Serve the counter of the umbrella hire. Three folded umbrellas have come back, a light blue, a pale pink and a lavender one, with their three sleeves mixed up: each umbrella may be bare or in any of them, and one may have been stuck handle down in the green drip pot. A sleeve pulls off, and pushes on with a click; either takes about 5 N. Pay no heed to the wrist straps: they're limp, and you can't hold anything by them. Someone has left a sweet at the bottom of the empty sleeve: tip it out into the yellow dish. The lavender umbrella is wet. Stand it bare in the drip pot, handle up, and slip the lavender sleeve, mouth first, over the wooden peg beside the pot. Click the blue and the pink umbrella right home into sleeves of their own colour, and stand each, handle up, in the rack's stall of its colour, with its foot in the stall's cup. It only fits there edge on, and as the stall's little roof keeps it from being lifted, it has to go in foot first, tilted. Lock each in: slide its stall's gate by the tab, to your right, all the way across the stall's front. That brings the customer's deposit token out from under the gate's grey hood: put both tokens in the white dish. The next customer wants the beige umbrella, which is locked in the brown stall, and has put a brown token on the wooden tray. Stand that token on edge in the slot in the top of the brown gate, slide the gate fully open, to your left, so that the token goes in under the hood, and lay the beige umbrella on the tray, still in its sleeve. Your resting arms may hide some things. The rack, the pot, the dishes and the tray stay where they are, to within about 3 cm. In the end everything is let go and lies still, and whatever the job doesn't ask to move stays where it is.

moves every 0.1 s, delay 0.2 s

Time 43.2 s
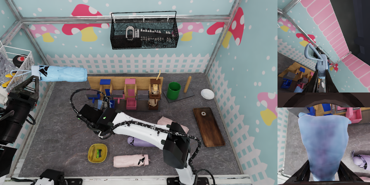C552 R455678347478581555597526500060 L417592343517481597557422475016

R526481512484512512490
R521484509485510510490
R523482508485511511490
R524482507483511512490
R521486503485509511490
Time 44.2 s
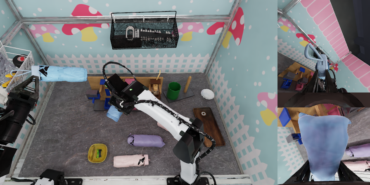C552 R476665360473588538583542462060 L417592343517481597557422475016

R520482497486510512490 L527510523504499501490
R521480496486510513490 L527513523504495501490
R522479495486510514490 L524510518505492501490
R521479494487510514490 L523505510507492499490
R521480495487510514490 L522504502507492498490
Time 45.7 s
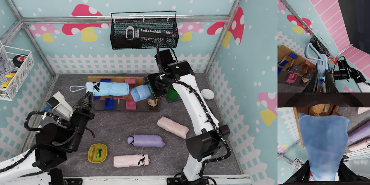C552 R508649370453584527536546419060 L456614343520481596556422473016

R496503504494500509490 L506508500
R492505502494499507490 L507508503
R493506502495499506490 L510509505500499503490
R494506502495500505490 L512510505500500504490
R494507503495500504490 L512510504500501504490
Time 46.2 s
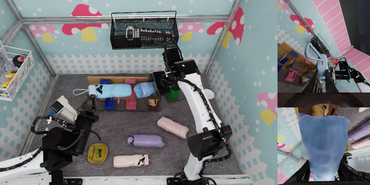C552 R511648371448581528529547417060 L458617342516482597555420476016

R495506502495500504490 L511509504500501504490
R495506502495499504490 L510509504500501504490
R495506502495499504490 L509508504500501504490
R495506502495499504490 L507507502500501504490
R495506502495499504490 L505506501500501504490
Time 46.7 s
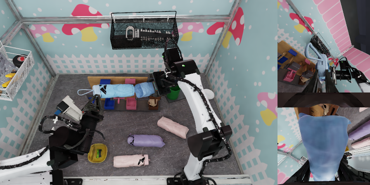C552 R511648371448581527529547416060 L461618344516482597555420476016

R495506502495499504490 L504506501500501504490
R495505502496500504490 L504506501500501505490
R497503501497500503490 L505507501500501505490
L505507501500501505490
L505507501500501505490
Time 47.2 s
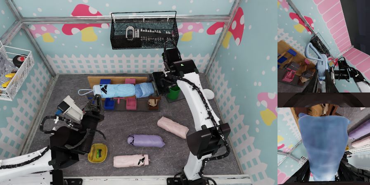C552 R510649372446580525528545415060 L461618344516481597554419476016

L505507502499501505490
L505507502499501506490
L505508502499501506490
L505508501499501506490
L506508501499501506490
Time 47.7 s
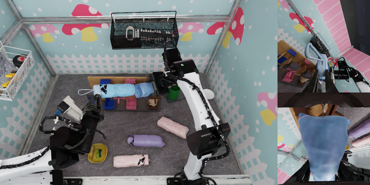C552 R509649372445580524528545415060 L461618344516481597554419476016

L505507501499501506490
L505508502499501506490
L505508502499501506490
L505507502499501506490
L505507501499501506490
L505507501499501506490
L506508501499501506490
L505507502499501506490
L505507502499501506490
L505507502499501506490
L506507501499501506490
L506507501499501506490
L505507501500501505490
L505507502500501505490
L504506501500501505490
L505506501500502504490
L505505501500502504490
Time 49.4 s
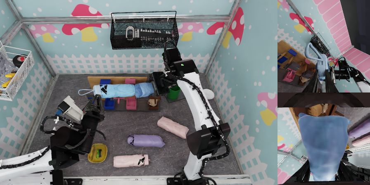C552 R509649372445580524527544415060 L461619344516481597555420476016

L505506501500502504490
L505505500500502504490
L505505500500502504490
L505505500500502504490
L505505501500502504490
L505505501500502504490
L505505500500502504490
L505505500500502504490
L505505501500502504490
L505504501500502504490
L505504500500502504490
L504504501500501504490
L504504501500501504490
L504504501500501504490
L504504500500502504490
L504504500500502503490
L504504501500501503490
L504504501500501503490
L503503501500501503490
L503503500
L503503500
L503503500
L503503500
L503503500
L503502500
L502501500
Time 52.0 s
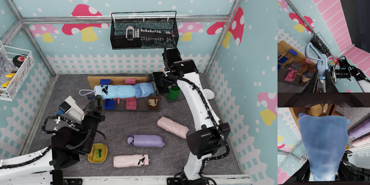C552 R509649372445580524527544415060 L462619344516482597556421476016

L502501500
L502501501
L501501501
R493497497 L501502500
R487493493 L500502500
R482490489 L500502500
R479487487
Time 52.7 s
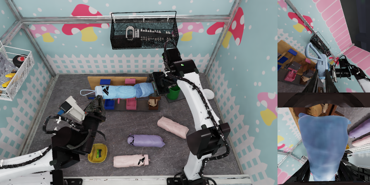C552 R509649372445580524527544414060 L462620344518482597557422475016

R485486491
R488484492503501500490
R490484493503502499490
R489485491
R491486492
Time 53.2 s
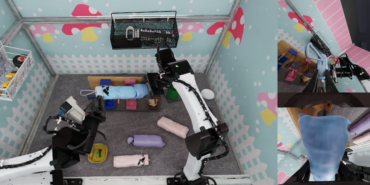C552 R503648369444580522528543414060 L462620344518482597557422475016

R494488493
R495489493
R493488492
R492488491
R492488492
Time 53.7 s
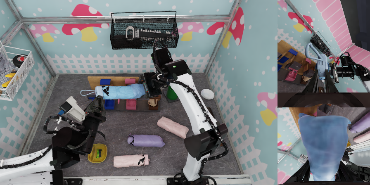C552 R500646367445580523528544414060 L462620344518482597558422475016

R493488493
R496490495
R498492496
R499494497
R499494497
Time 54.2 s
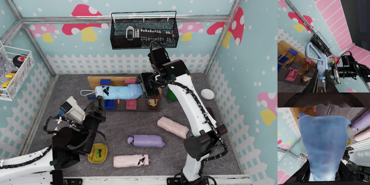C552 R497644365444580523528544414060 L462620344518482597558422475016

R499494497
R499494497
R499494497
R499494497
R499494497
R499494497
R500494498
R501495499
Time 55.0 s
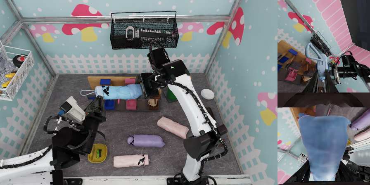C552 R497644365445580523527544414060 L463620344518482597558422475016

R501496499
R501497499
R501497499
R501497499
R501497499
R500497499
R501497500
R501497500
R500497500
R500498500
R500498500
R500498500
R500498500
R500497500 L511506507
R499497499500499501490 L523512515
R499497499 L526514516
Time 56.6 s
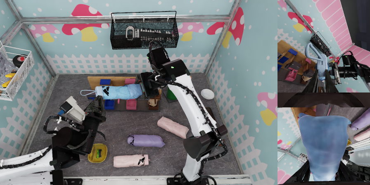C552 R497643365445580524527544414060 L463620344518482597558422475016

R497496498500499502490 L532515518
R494494497501498504490 L533513518
R492492498501497505490 L531512518
R488489494501495507490 L531513517
R484485491502493509490 L529513516500501502490
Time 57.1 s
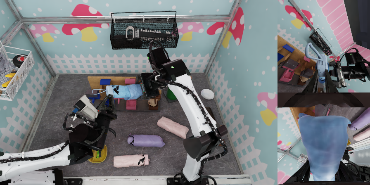C552 R497643364446581523527543414060 L472626350518482597557421475016

R480482487502491511490 L529515514499502504490
R477479483502489512490 L528517512498503506490
R478478481502488512490 L526519508498504508490
R476477479502486512490 L528523506497505511490
R476477478503485512490 L527524505497506512490
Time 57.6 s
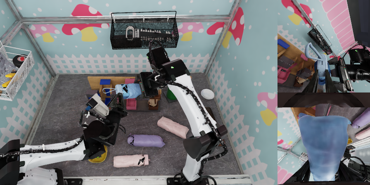C552 R496642365444579524525544413060 L480630355517482597556421475016

R476477478502485512490 L528526504496507513490
R476478478502485512490 L529529503496508515490
R478479478503486511490 L530530503496508516490
R477480478502485511490 L531533503495508516490
R477480478502485511490 L533535503495509518490
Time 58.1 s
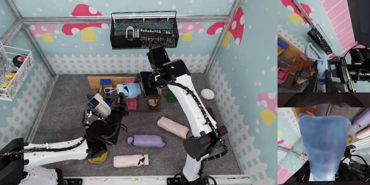C552 R495641365443579524524544413060 L481631355516481597555420475016

R477479478502485512490 L533537503495509518490
R477479478502485512490 L534538502494510519490
R476479477502485512490 L534538502494510519490
R476479477502485512490 L533538503494510519490
R476479477502485512490 L532538503495510520490
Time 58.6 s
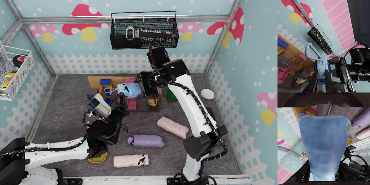C552 R496641365444579525524544414060 L481631356516481597555420475016

R476479477502485512490 L532538503495510520490
R476479477502485512490 L533538502495510520490
R476479477502485512490 L533538502495510520490
R476479477502485512490 L533538502495510520490
R476479477502485512490 L533538502495510520490
R483485483501488509490 L526529502496507516490
R488490488501491506490 L520521502497506512490
R492494491501493504490 L516515502498504510490
R494496492501494503490 L514513502498504509490
R497498495501495501490 L511510501498503508490
R500500496501496500490 L509507501499502506490
R502501498501497499490 L507505501499501505490
R503503499501497498490 L504502501499501504490
R505504500501498497490 L503500501499500503490
R507506501501499496490 L501498500500500502490
R507506502501499496490 L500497500
R507506502501499496490 L499496500500499501490
R508507502501499496490 L498495500
R507507502501499496490 L498495500
R507507501501499496490 L498495500
R506507501501498496490 L498495500
R506507501501499496490 L498495500
R506507501501498496490 L498495500
R506507501501499496490 L498495501
R506507501501499496490 L498495501
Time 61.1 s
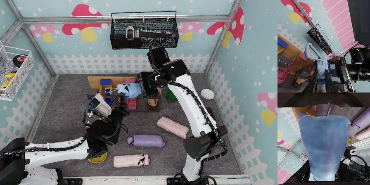C552 R496642365444579525524544414060 L482631356517482597555420475016

R506507501501499496490 L498496501
R507507501501499496490 L498496500
R507507501501499496490 L498496500
R506507501501498496490 L498496500
R507506501501499496490 L498495500
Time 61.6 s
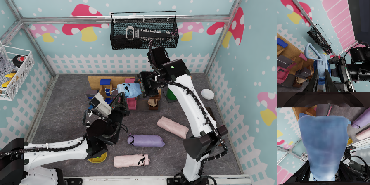C552 R496642365444579525524544414060 L482631356517482597556421476016

R507506500501499496490 L498495500
R507506500501499496490 L498495500
R507506500501499496490 L498496500
R507506500501499496490 L498495500
R507506500501499496490 L498495500
R507506500501499496490 L498495500
R506505500501499496490 L498495500
R506504500500499496490 L498494500
R506504500500499496490 L498494500
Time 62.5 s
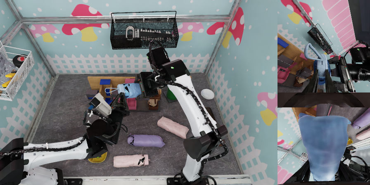C552 R496642365444579525525544414060 L482631356517483597557421476016

R506504500500499496490 L498494500
R506504501501499496490 L498494500
R506504501501499496490 L498494500
R505504501501499496490 L498494500
R506504501500499496533 L498494500
R506504500500500496533 L498495500
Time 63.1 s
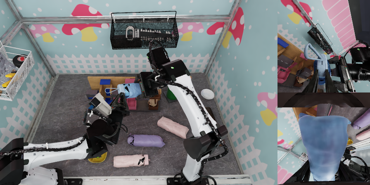C552 R496642365444579525525545414060 L482631356517483597557421476016

R505504500500500497527 L498495500501499497490
L499500500500500497490
R496498500498501503500 L501504500
R496497500498501503500 L501504500
R504485496498501503500 L501504500
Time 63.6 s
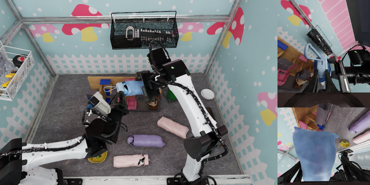C552 R499644365449582525529545415091 L481629356516481597558422476016

R513474492497501503500 L501504500
R518465489497501504500 L501504500
R524482485494502503500 L502504500
R527504481489502501500 L502504500
R524525478486502500500 L499508486498500504490
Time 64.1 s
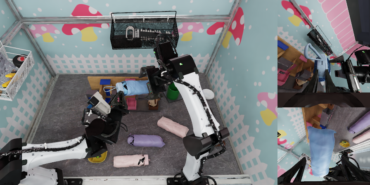C552 R505635365450581530528548417091 L481629356515482597557422476016

R519527478489502502500 L496511472497499511490
R511520481493502504500 L494513467496498514490
R507515485498502505500 L493519472495498518490
R506519489499503506500 L493522483495497520490
R508525488498503505500 L492528488494496524490
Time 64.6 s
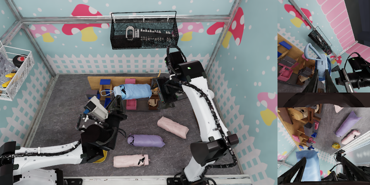C552 R518647356458589518528532409091 L479627348515483597559423477015

R508525488498504505500 L494532493493496526490
R506524489498503505500 L496533496493498527490
R506525488498504505500 L495533499493498527490
R501515494500503506500 L498531500494499524490
R502517494499504505500 L497532501494499524490
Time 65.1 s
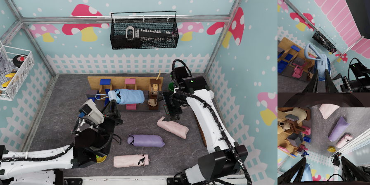C552 R525661348461591513526525407091 L474628345512489599572432483015

R502519494498504505500 L495533501493499524490
R506528490496505504500 L492533502493499525490
R503519493497505504500 L493530502494499522490
R503519494497505503500 L492531502494499522490
R504521494497506502500 L491533501493499523490
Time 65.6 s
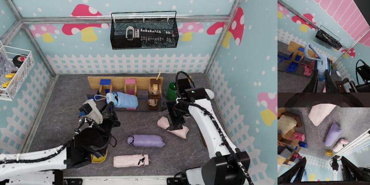C552 R530674343463592510523519404091 L471632345512496599583445488015

R508529489494507502500 L488534501492498525490
R505521492495506502500 L491531500493499522490
R505520493495506501500 L490532500493499522490
R506522492495507501500 L488532501493499523490
R509530487492508500500 L484532501492498525490
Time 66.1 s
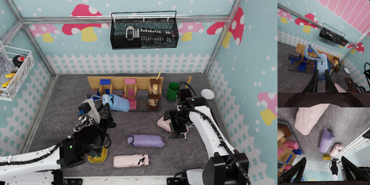C552 R534685337465594504519511402091 L466635345510503599591459492015

R506522491494508500500 L487529501493498521490
R506521491493508500500 L486530507493498522490
R507523490492509499500 L485530514492499523490
R511530484488511498500 L482530519491498524490
R507523487486511497500 L484529527492499523490
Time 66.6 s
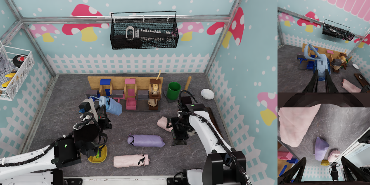C552 R539696331470595497515501401091 L461640347508510599596474495015

R503514493485512496500 L488528533492501521490
R499507497485512496500 L491526537493502519490
R490491507488511497500 L499527536494503515490
R482475517491510499500 L506525535496504511490
R476466522494508500500 L509521533498504507490
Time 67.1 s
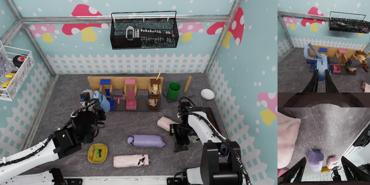C552 R543705327476596484507485401091 L452646359500518598600493501015

R480473514493508501500 L509515525500503504490
R482478504492508501500 L508509515500503503490
R483481499491508501500 L507505506
R482481501492507502500 L505504504
R483482502493507502500 L503506503
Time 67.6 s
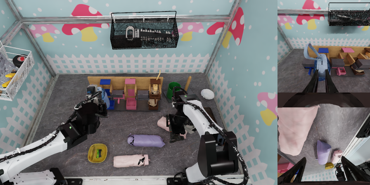C552 R538696336478596484505485401091 L453651369502520598600499498015

R485486500493507502500 L502506503
R485488499493507502500 L501506503
R486489499493507502500 L501506503
R486489499493506503500 L501506503
R486489499494506503500 L501507503
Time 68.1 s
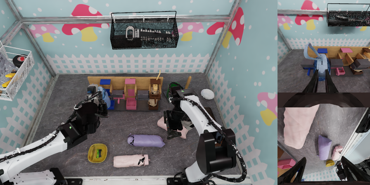C552 R535691338479596484504484401091 L453651369503520598600499497015

R486489499494506503500 L501506503
R487491498494506503500 L501506503
R489494497494506503500 L501507503
R490496496494506503500 L501506503
R490496496494506503500 L501506503
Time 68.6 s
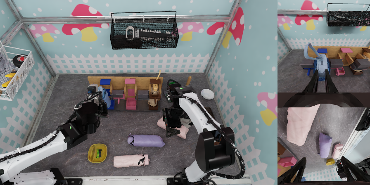C552 R533688340479596483504484401091 L454651369503520598600499497015

R490496496494506503500 L500506502
R490496496494506503500 L500506502
R490496497494506503500 L500506502
R490496497494506503500 L500506502
R490496497495505503500 L500506502
R490496497495505503500 L500506502
R490496497495505503500 L500505502
R490496497495505503500 L499503501
R490496497495505503500 L498502500
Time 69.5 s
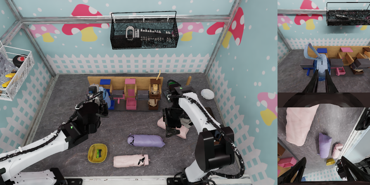C552 R533688339479596483503483402091 L454652369503520598600500497015

R490496497495505503500 L498501500
R492496497496505503500 L498501500
R494497498497504502500 L498501500
R496498498498503502500 L498501500
R497498499 L498501500
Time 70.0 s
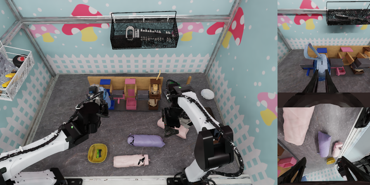C552 R532688339478596481501480402091 L454652369503521598600500497015

R498499499 L498501500
R498499499 L498501500
hold
hold
hold
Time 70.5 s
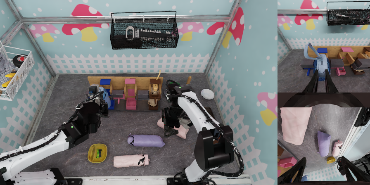C552 R531688339477595480499480402091 L454652369502520598600500497015

hold
hold
hold
hold
hold
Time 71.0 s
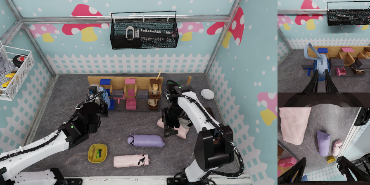C552 R531688339476595480499479402091 L454652370502520598600501498015

R496514498 L500504511501500500490
R492528495 L499507523502499500490
R490539493 L499509530
R488543495 L503510531
R487543500504501501500 L504506529502503498490
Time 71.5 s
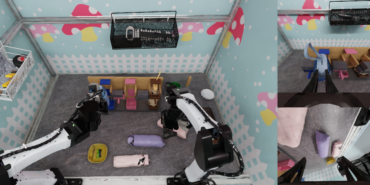C552 R530692336476594477499476403091 L452654374499520598600501501015

R488539502505501502500 L502500527504501498490
R487540502505501502500 L500501521504500498490
R487541502505501502500 L499503515504499499490
R488537502504501501500 L499506513503499498490
R492524505504501501500 L498514512
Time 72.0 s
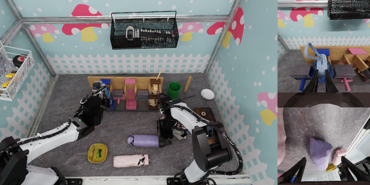C552 R526707332477594476500475403091 L454660382501521598600501498015

R495512508504501501500 L498522510500500499490
R498506507504501501500 L499522508
R499505503 L499524506494501501490
R500505501 L498526505489502502490
R500505500 L498528505484502502490
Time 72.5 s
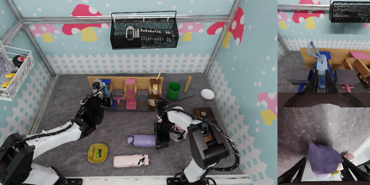C552 R523714333476595479499478402091 L453660384500516599600498500016

R501505499 L499530504480502502490
R501505499 L500531503482502503490
R501505499 L500531501486502503490
R501505499 L500530500491502504490
R501505499 L500530501493501504490
